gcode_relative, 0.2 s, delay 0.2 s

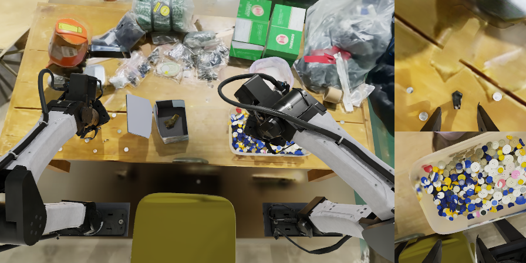R 228 -165 157, 23 -7 -97, -34 -94 -1, 36. L 299 322 48, 31 19 -93, 53 -85 1, 37. Camera -6 6 851, 32 0 -95, 0 -100 0

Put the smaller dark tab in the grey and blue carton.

T1 G91 G1 X0.0 Y0.0 Z0.0 A0.2 B-0.1 C-0.1 S35.6
T2 G91 G1 X-0.1 Y0.4 Z0.0 A0.0 B0.4 C-0.2 S35.6
